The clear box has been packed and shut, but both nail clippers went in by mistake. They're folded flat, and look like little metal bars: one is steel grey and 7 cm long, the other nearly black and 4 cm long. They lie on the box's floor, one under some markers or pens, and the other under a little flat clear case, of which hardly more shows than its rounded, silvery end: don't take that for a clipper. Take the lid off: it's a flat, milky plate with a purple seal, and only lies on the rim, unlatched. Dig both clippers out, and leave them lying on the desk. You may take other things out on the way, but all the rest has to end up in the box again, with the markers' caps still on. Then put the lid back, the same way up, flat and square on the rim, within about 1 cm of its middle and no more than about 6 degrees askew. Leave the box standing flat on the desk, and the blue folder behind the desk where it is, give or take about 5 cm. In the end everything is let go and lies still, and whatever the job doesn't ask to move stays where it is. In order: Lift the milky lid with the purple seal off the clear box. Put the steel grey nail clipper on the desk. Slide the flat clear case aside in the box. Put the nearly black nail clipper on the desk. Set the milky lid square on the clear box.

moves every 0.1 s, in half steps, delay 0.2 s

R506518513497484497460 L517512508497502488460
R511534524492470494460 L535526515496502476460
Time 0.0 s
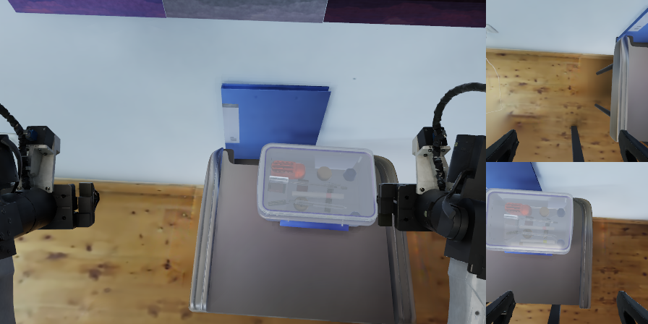C564 R568654309501588548600500497093 L426653310500588548600500501093

R514552536490456492460 L555542527492504463466
R516560543488446493476 L571550533490506455486
R512560544490440492486 L579548539493506450493
R510554543492438492500 L581544538494506448500
R507554542492438492500 L583542538496504445500
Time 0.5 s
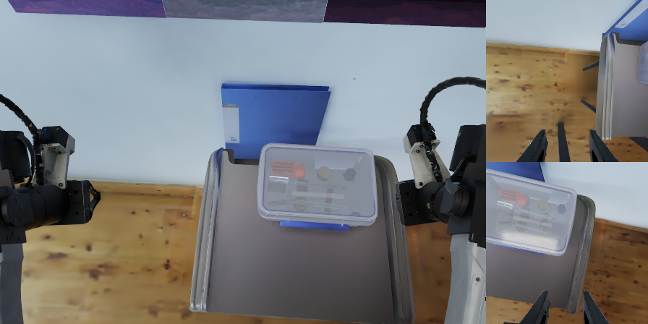C564 R572663315496591541598496519030 L434661314517589542598482499040

R509556539490438492500 L583538540495504443500
R510554539490438492500 L586538541495506443500
R511550541492438492500 L584536543495506443500
R511542542494438491500 L586536541495506443500
R511542541494438493500 L586534541495506443500
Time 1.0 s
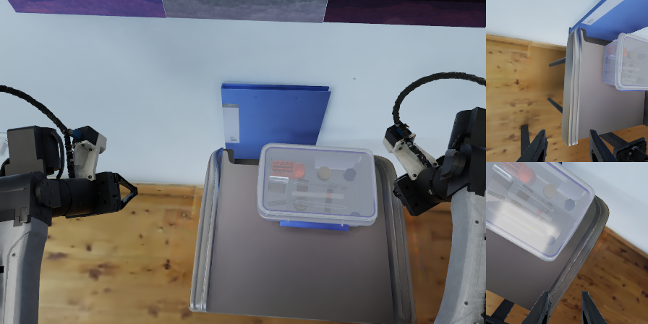C564 R575676324489595529585495552030 L447672320544583535588453499040

R512544538492438494500 L585532539495506443500
R511548534490438494500 L584530542495506443500
R510544528488438495500 L583530540494506441500
R507540519486440493500 L581528540494506441500
R503540510486442493500 L581526540496506441500
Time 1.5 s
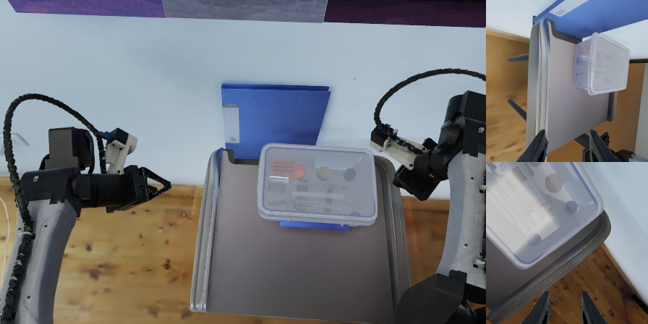C564 R578686335486597520561493579030 L462683326568567529570428502040

R501544504483444492500 L581524540496506441500
R499556502481446493500 L574518538496506441500
R495568503481448493500 L567510534496506441500
R487576499479446493500 L560504529499508442500
R485576500481444493500 L555500527499508442500
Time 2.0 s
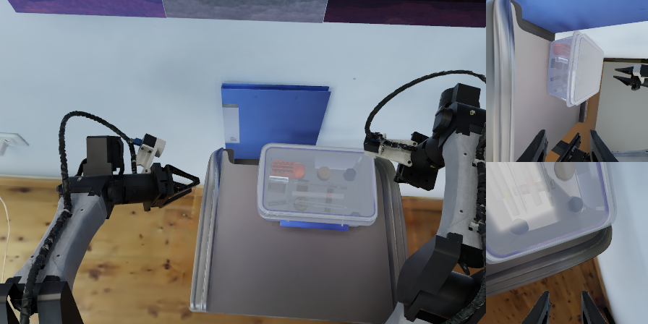C564 R580696340487599510533495594030 L475693332586544524544410508040

R488554495486458495500 L561510527503512451500
R493532489489472497500 L566516528506512461500
R496516485490486501500 L567516527511512470500
R493512483490492501500 L549500520513510478500
R493512483490494503500 L537496515514508482500
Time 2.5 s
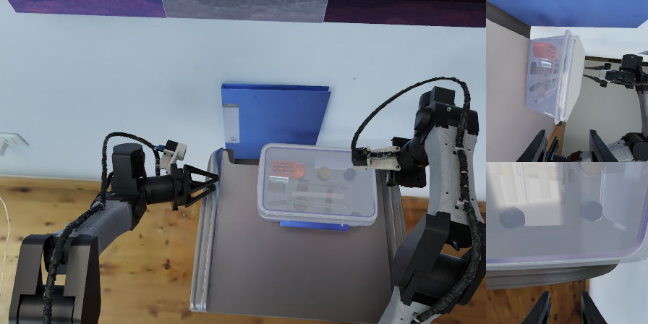C564 R578704342490599503511498599030 L486702336595522520520403512040

R493512481488496503500 L530498511514508482500
R491512482488496503500 L531508506510508485500
R491510484490498503500 L531514500507510486500
R494506487492498502500 L526508497505508488500
R495502491 L520502499508508490500
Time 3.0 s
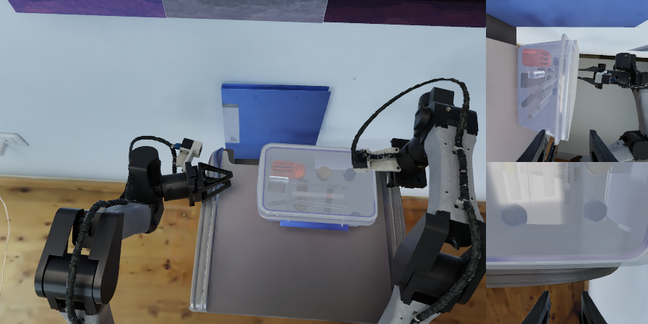C564 R578705341490599501509500600030 L492705340597513518512401508040

R497500495 L518500499508506492500
L518502499506506492500
L518504499506508492500
L517504502506506492500
L513498503507506494500
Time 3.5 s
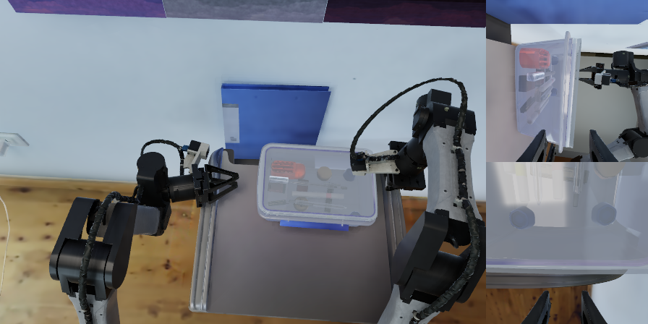C564 R577706340489599498508503600030 L495708340598509517508401507040

L509490502507504496500
L507486502508504498500
L507488502506504498500
L507490502506504498500
L506490500506504498500
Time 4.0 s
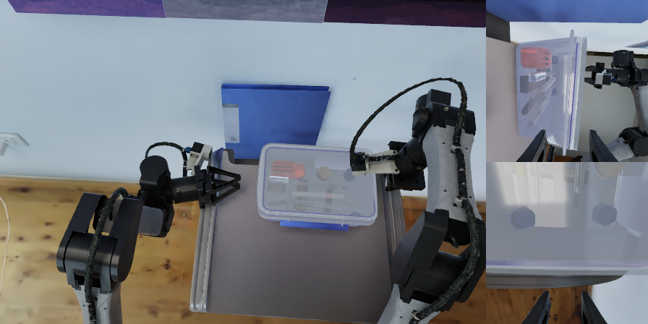C564 R577706340489599498508503600030 L496709340598507516506400507040

L504496499
hold
hold
hold
hold
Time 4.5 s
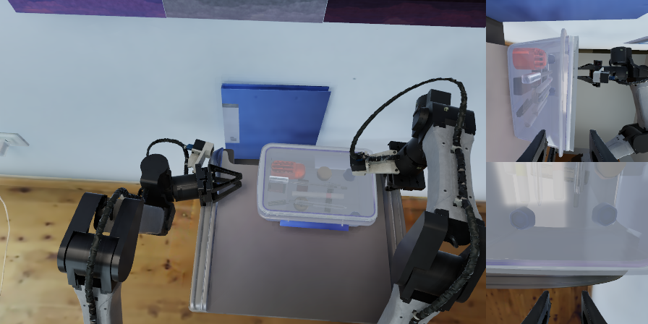C564 R577706340489599498508503600030 L497707340599506515506400503040

L500504500
R491498505 L512500499
R481498505 L522496498
R467500509 L529494498
R459500511 L529494500
R457498510 L524494506
R457500510500506500500 L521496509
R463500508 L513496511
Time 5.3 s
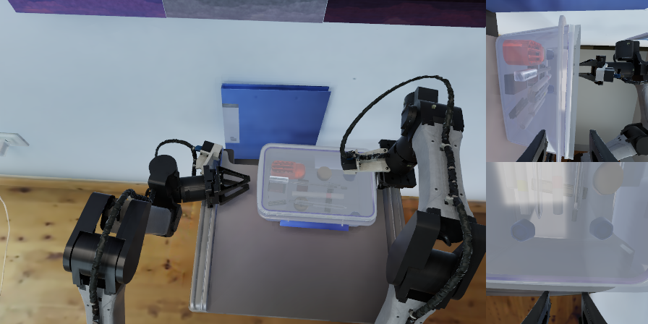C564 R571706341489599497506503600030 L502707338599506512506400504040

R469500506 L505498511
R478498504 L499500511
R482500503 L498500509
R490498503 L498500509
R494498502 L498500507
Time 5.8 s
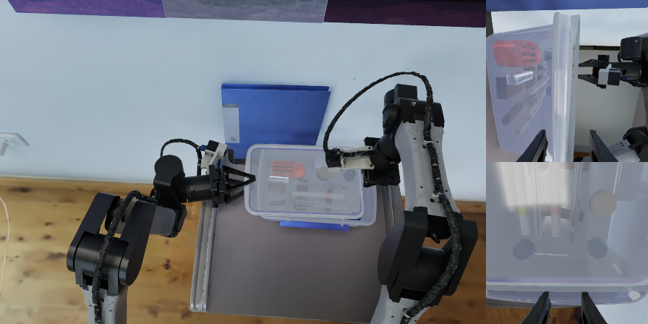C564 R565706342490599497507504600030 L504707338599506513506400504040

R501478502 L499500504
R506458500
R506458500502504501500
R507458496504518501500
R505466488504526501500
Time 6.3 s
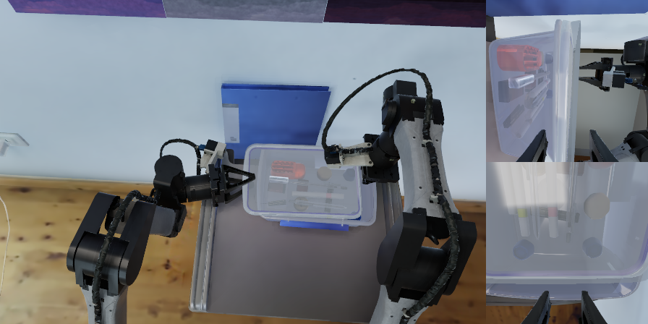C564 R565701344490600500507501600030 L504707339599507515506400504040

R505462488508532500500
R506456490512532499500
R506450492514528498500
R508450498516524498500
R510454499516522498500
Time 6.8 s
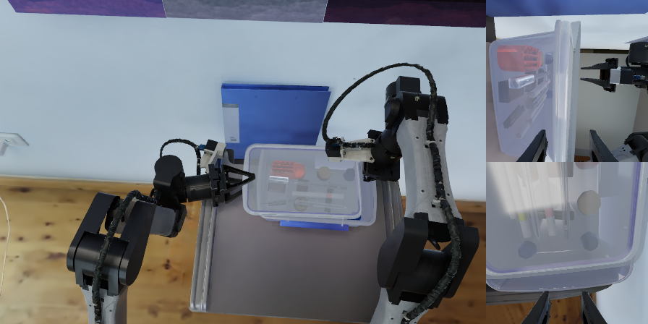C564 R565698343490600501521501598030 L504707339599507515506400504040

R510458499514522496500
R510460499514522496500
R510462499514518496500
R508466500514514496500
R508470498512510499500
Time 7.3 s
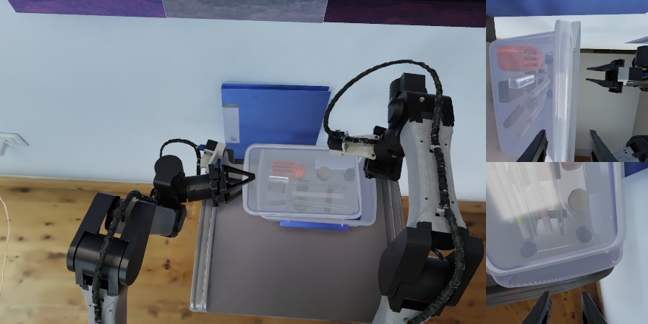C564 R565694343492599506531497595030 L504707339599507515506400504040

R508474498510506499500
R506476498510504499500
R506476498510504499500
R506478498508504500500
R504484501506504498500
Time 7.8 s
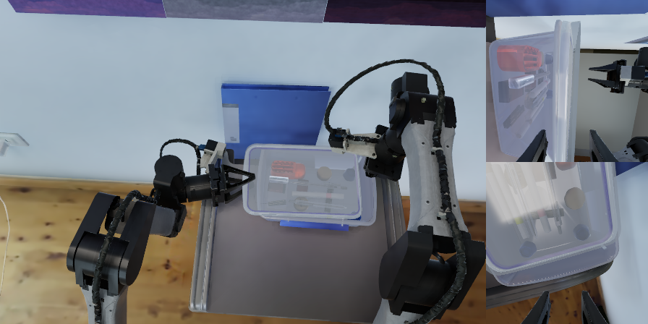C564 R566693343492599508533495594030 L504707339599507515506400504040

R502496501
hold
R500504500
hold
hold
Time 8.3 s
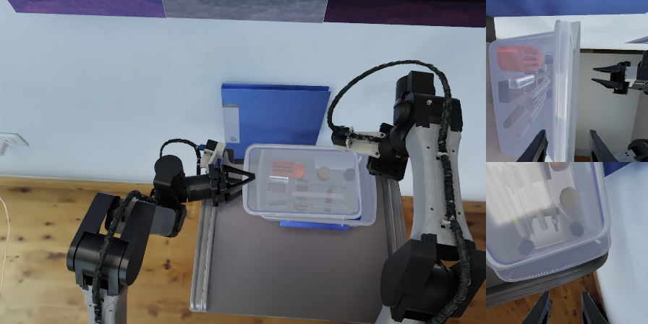C564 R566690343493599511535492593030 L504707339599507515506400504040

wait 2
L499500498500502500460
L499498498500500500460
R498502501499516502500 L500498500500500500483
R496500499497532503500 L499506496494500502492
R494500500497546503500 L495482497495500497492
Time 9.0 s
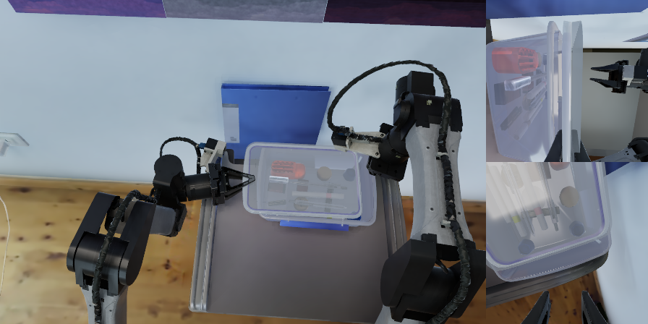C564 R567690343493599511536492593030 L504706340599506515505400502009

R494500500495552503500 L493460498496500493492
R494498500494556502500 L484444496496500493492
R489498499494556502500 L477432492500500492492
R489498499495558503500 L451426486504492501492
R490498501495558503500 L427426484506482509492
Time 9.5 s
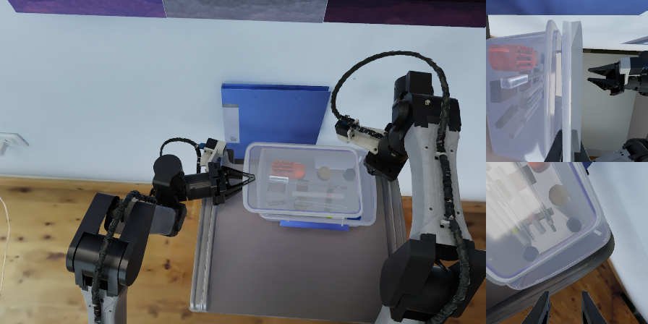C564 R567690342496599511563494578030 L504703339599504514504400507009

R494498502497542503500 L439442488506484509492
R494498502496538501500 L439450490509484512492
R493498504496536501500 L434468487504482515492
R493500504496536501500 L423472482500478516492
R491502505496538501500 L412460482503476518492
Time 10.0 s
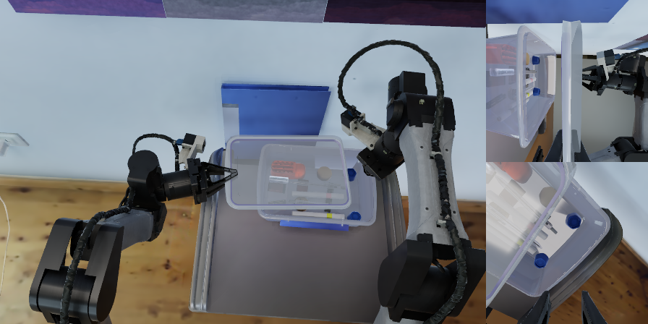C564 R567690341497600509582497557030 L493693337597509523508401507009

R493506504496538501500 L414460482505476519492
R491506505496538501500 L418466479501478520492
R491508505496540501500 L417474475499478521492
R490510503494540502500 L416476473498480521492
R490512503494540502500 L417472475499480521492
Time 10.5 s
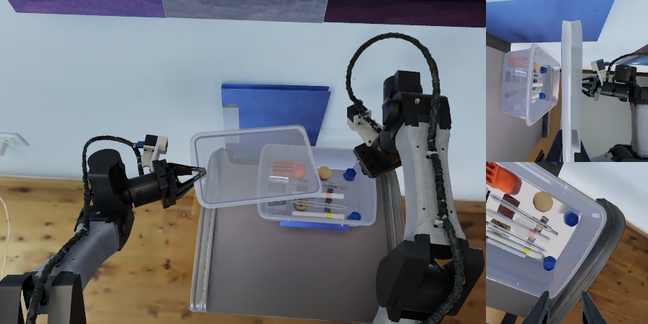C564 R566690340499600509593498537030 L476684334591518538517402508009

R482526495494538502500 L419462476501480520492
R473540491494538502500 L419454476503482520492
R467550484494538502500 L421452476503482520492
R462548483501540502500 L421452476503482520492
R461542488506540500500 L422454473503484520492
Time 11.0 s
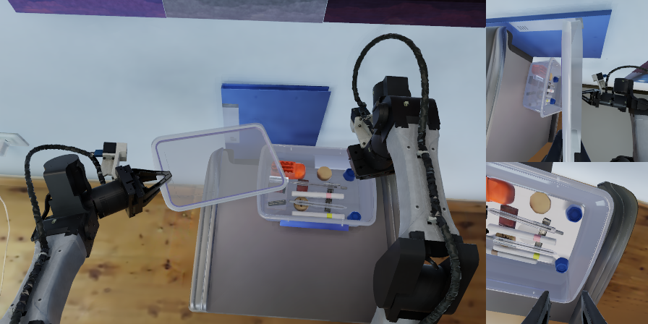C564 R562697336498600502599501514030 L458679331581530551526404514009

R462534492510538499500 L428456472503484520492
R472520503512530499500 L450464476502490516492
R477518508512526499500 L460468476504492514492
R481516507510524499500 L467470478503494512492
R482516503508520498500 L464466481505494511492
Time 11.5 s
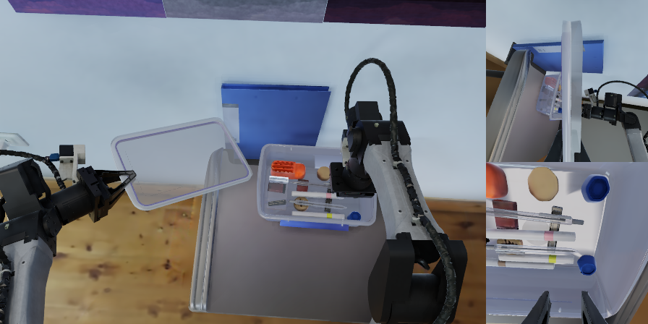C564 R555706330498600500600502494030 L445674329572538559533408520009

R482512503508516498500 L467462484508494512492
R485508504508514498500 L475464486509496510492
R489504505508512498500 L480468487509498510492
R491502506508510498500 L482470488508498508492
R491502506508508498500 L483466490508498508492
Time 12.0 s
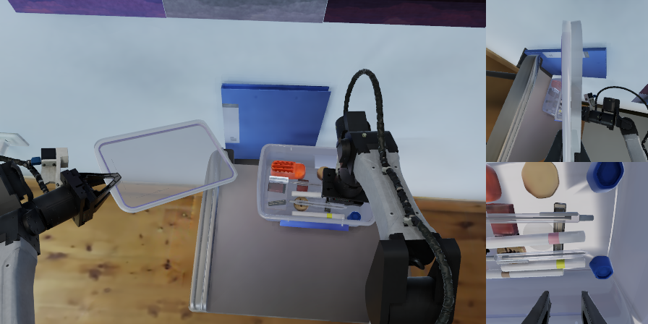C564 R552711328499600500599501483030 L439672327567542561536410523009

R491502505506508498500 L481468491508498508492
R491502505506508498500 L483468492508498508492
R493496506506506498500 L488472493510498506492
R496494507506502498500 L494476493509500504492
R496490507508500498500 L497476495509500504492
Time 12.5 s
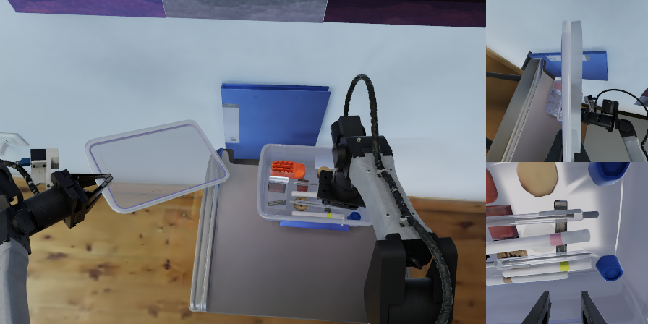C564 R551713327499600500598501478030 L436670326564544563538411524009

R498490507506500498500 L498476494509500504492
R498490507506498498500 L498476494509500504492
R498490509 L498476494509500504492
R498492509 L499480496507502504492
R500494506 L499486498507502502492
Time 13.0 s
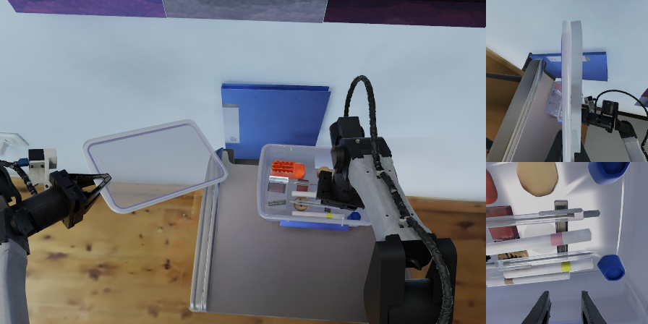C564 R550713327499600501597501477030 L435669326564544564539411523009

R501496504 L500490500
R501496504 L502496499
L502496499
L502496499
L502496499
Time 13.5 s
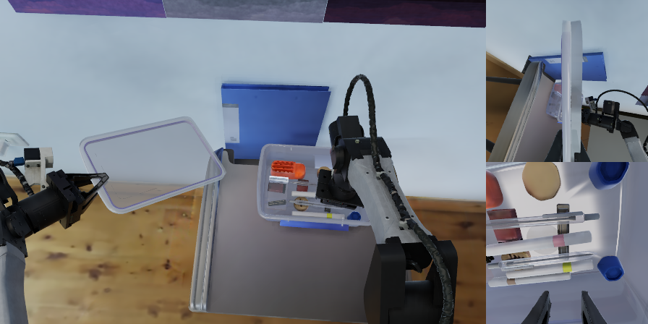C564 R550712328499600503597501478030 L435668325563543564540411521009

hold
hold
hold
hold
hold
hold
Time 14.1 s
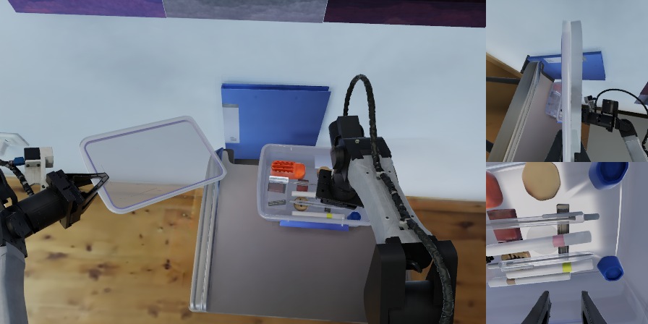C564 R550712328499600503597501478030 L435667325564542564540410520009

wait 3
R498522494492500502500
R495544489486498504500
R494554487482498503500
R494564485480498503500
R495564489485500504500
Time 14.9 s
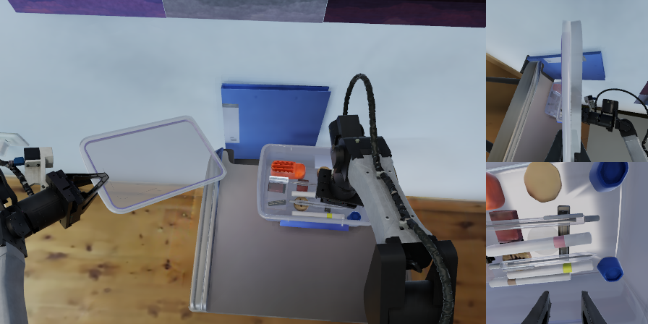C564 R550713328499600502598501479030 L435667325564542564539410520009

R496556493489500505500
R498550501497500503500
R499552502499500502500
R499546498
R500544500498502501500
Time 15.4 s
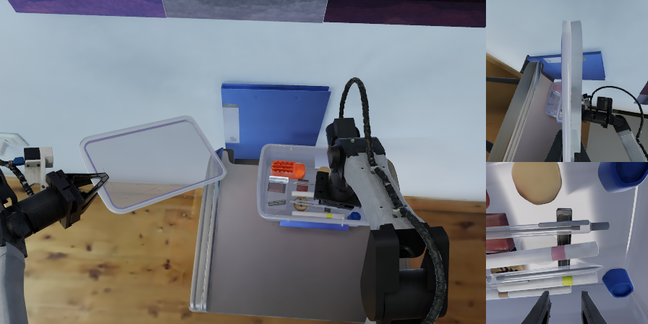C564 R550719329499600500598501479030 L435667325564542564540410520009

R501542502498502501500
R502544499498502501500
R502546499500502500500
R503550497500502500500
R503548497499502498500
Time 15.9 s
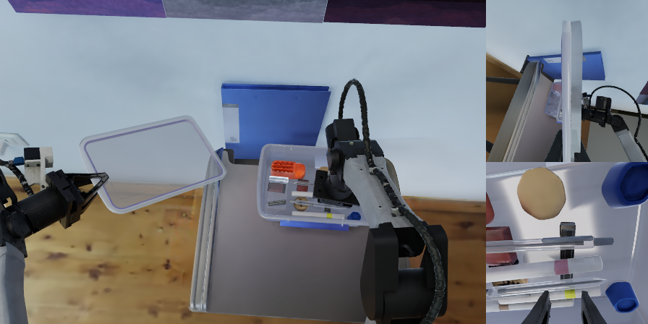C564 R550720332499600505598502479030 L435667325564542564540410520009

R503540497
R503534495
R504532491
R503534487494502500500
R502534485492502500500
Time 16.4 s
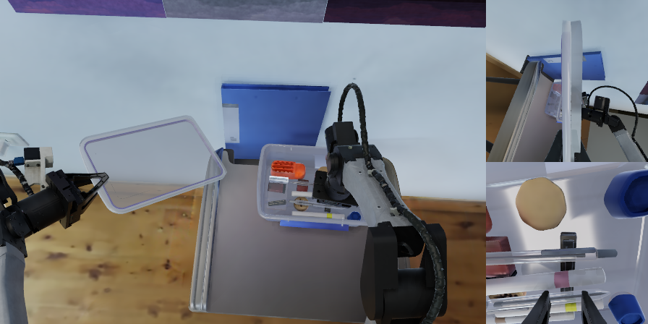C564 R550722333500600508598502479030 L435667325564542564540410520009

R502532485492502500500
R503528487494502500500
R503522487494502500500
R502512493
hold
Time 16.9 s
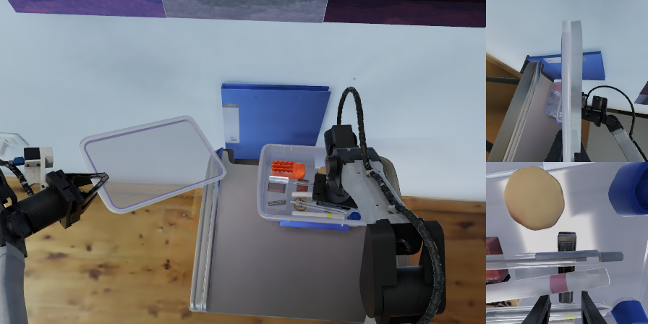C564 R550726331500600505598501479030 L435667325564542564540410520009

hold
hold
R498496501500500500470
R498496501500500500470
R498492501502516499488
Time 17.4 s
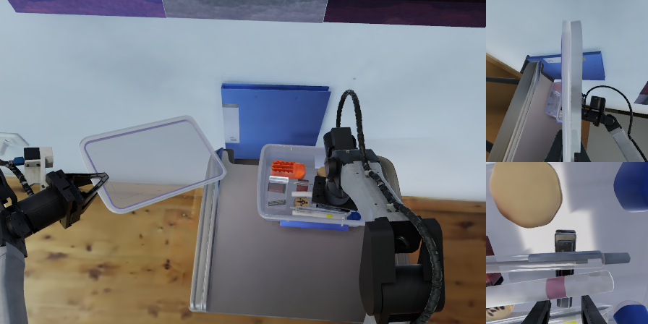C564 R550727331500600505598501479013 L435667325564542564540410520009

R497486503504532499487
R497484503506544498487
R495484503507548496490
R494484502507552496490
R492482502509552495490
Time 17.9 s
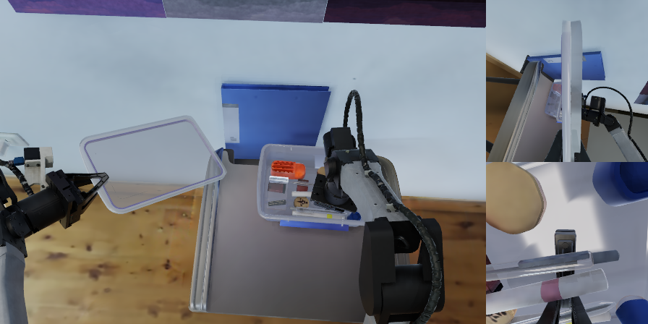C564 R551727331502600506593500463013 L435667325564542564540410520009

R494480502509554495490
R494480500509554495490
R494480502510556497490
R496478501509556495490
R496478501509556495490
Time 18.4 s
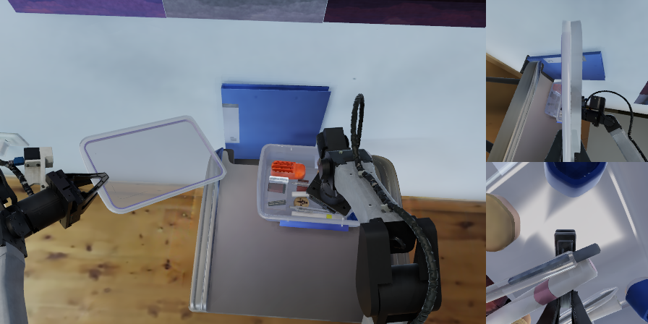C564 R549726330507600507576499435013 L435667325564542564540410520009

R494476502507556496490
R494476502505556497490
R496476501505556497490
R499480502505556495490
R501484502502556493490
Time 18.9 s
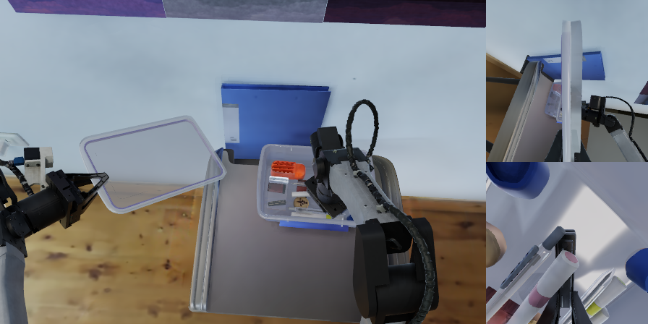C564 R548725330511599507550500413013 L435667325564542564540410520009

R501484502502556493490
R501486502502556491490
R501472498500550494490
R501458498499544496490
R503432495499538498490
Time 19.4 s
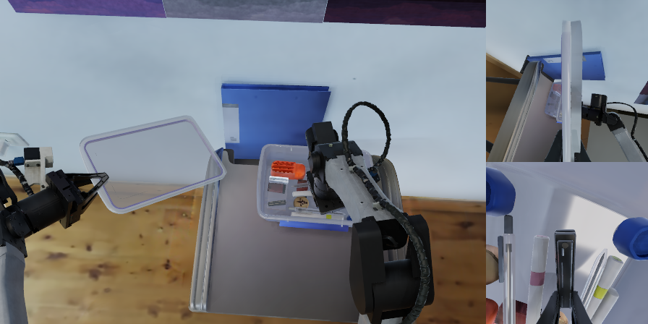C564 R546723330514599504519501402014 L435667325564542564540410520009

R502416493498534501490
R503434487496524501490
R504456482496514501490
R502476479494506500490
R500480484
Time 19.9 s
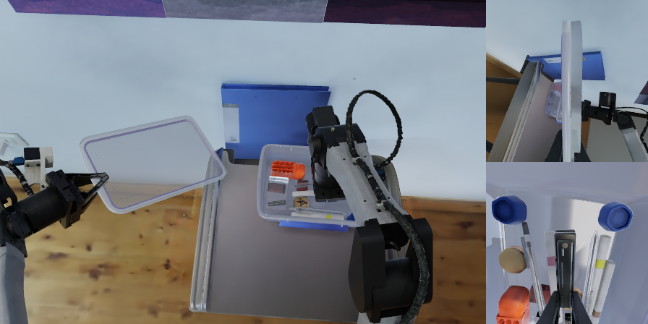C564 R545713331514599502501502400014 L435667325564542564540410520009

R499480490
R498480494
R499482498
R498482501
R499486502
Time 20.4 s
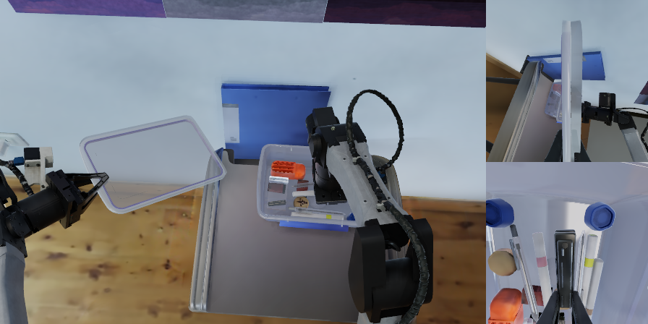C564 R546713329515599498499498400014 L435667325564542564540410520009

R499488502
R501490502
R501496502
hold
hold
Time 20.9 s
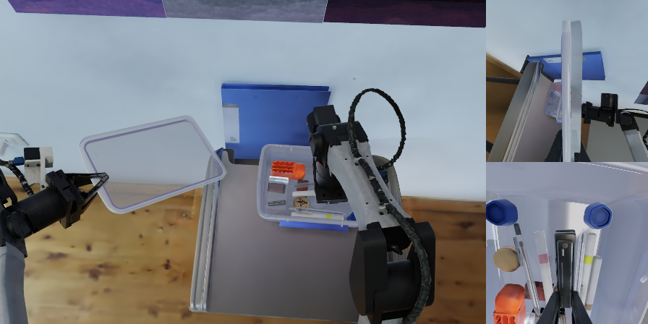C564 R546711329514599500499500400014 L435667325564542564540410520009

hold
R498478492
R494452485501498502490
R492438469
R490434457501496504490
R487452435497494505490
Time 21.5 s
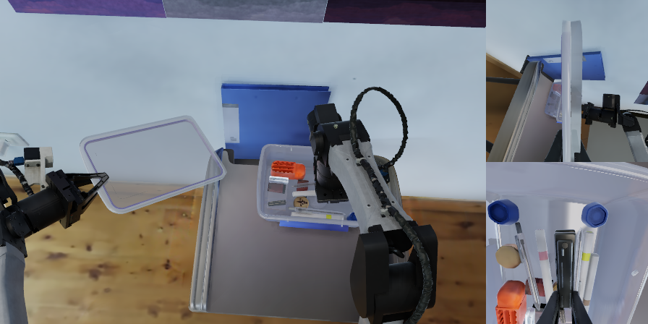C564 R546706328514599501499501400014 L435667325564542564540410520009

R485474421495492503490
R485498405490490503490
R483510399488490503490
R485514413493492504490
R484520417495492503490
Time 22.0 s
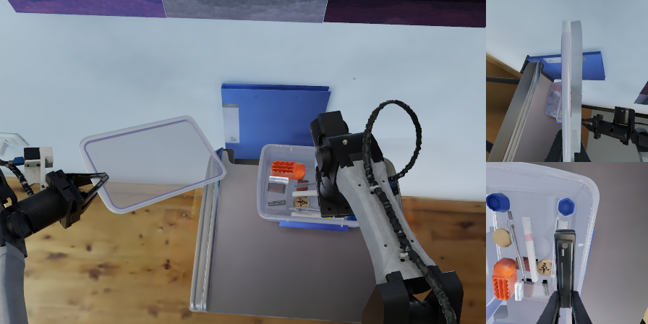C564 R543697314511599503503503400014 L435667325564542564540410520009

R484524417495492505490
R484526434497494505490
R485536446499496504490
R485548452499496504490
R487566460
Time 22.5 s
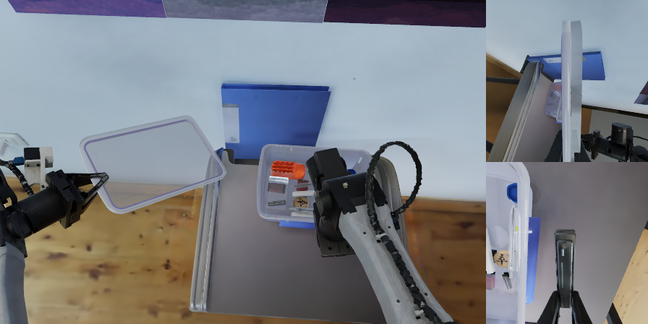C564 R541698298508600502508501400014 L435667325564542564540410520009

R488576470499496502490
R490586486
R490586494503496503490
R490572503505496505490
R490562509505498505490
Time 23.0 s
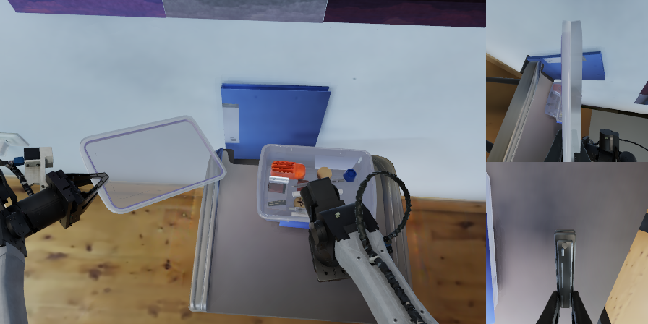C564 R540711290507600499510498401014 L435667325564542564540410520009

R490558509
R493556504
R496548499
R498544499
R497542497
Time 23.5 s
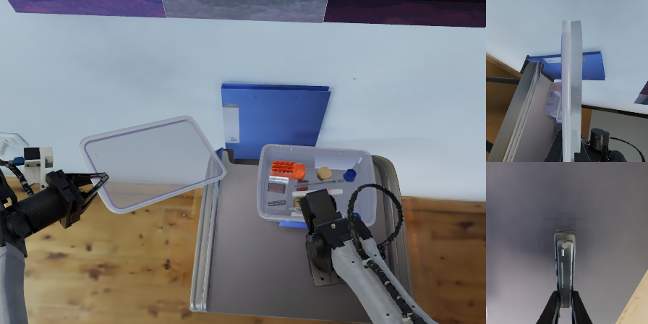C564 R539719291505600503510502401014 L435667325564542564540410520009

R498544494496496499490
R500544492493496498490
R498542492494496500490
R498542492494498500490
R499538490494498500490
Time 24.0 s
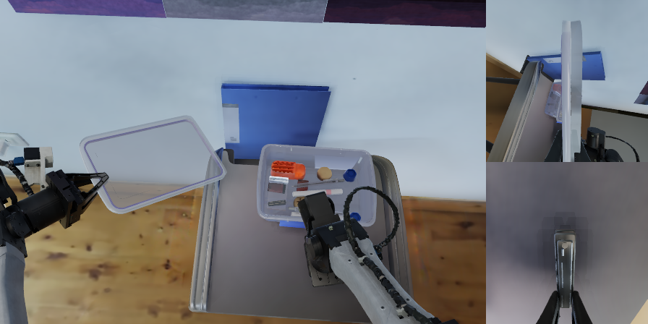C564 R539723292505600504510503401014 L435667325564542564540410520009

R501532489493498498490
R501528489493498498490
R501526489493498498490
R501526487493498498490
R503524487493496498490
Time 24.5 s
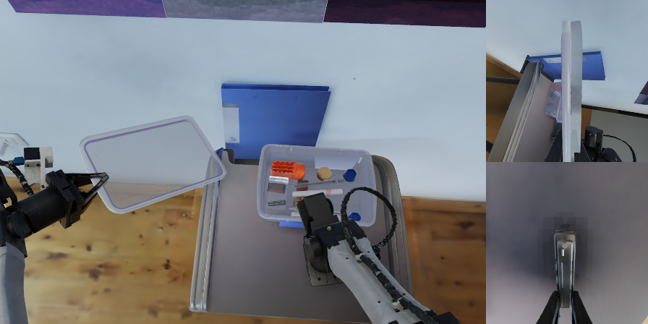C564 R539724292504600504510504401014 L435667325564542564540410520009

R501520487493498498490
R500510494
R499504498
hold
hold
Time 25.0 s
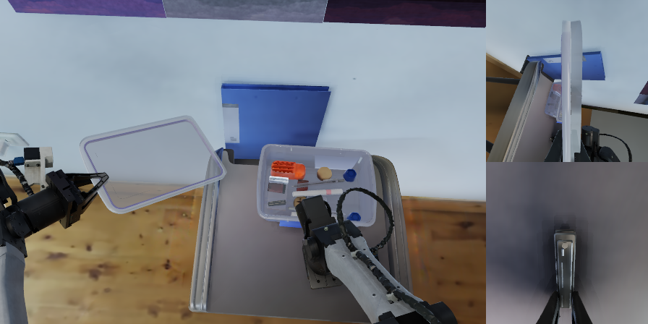C564 R539727291505600501511501401014 L435667325564542564540410520009

hold
R501500498500498500540
R501500498500498500540
R501468502500490500534
R499438504502484501506
R500398508505474503500
